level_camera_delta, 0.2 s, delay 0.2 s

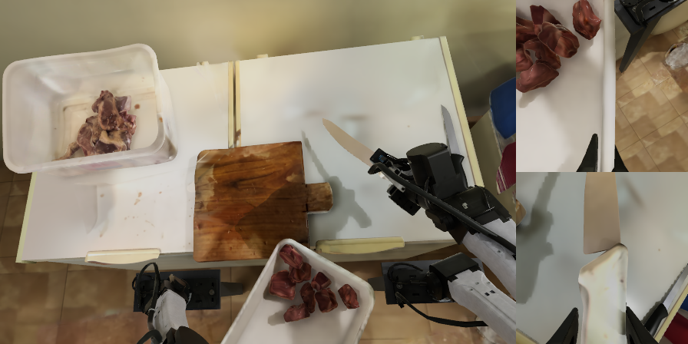R 216 783 231, -13 86 49, 65 -30 70, 39. L 30 731 -171, 19 86 47, 86 8 -51, 5. Camera 901, -13 94 32, 99 14 0

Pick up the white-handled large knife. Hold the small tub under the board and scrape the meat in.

R517516508489520518461 L514458555504512496495
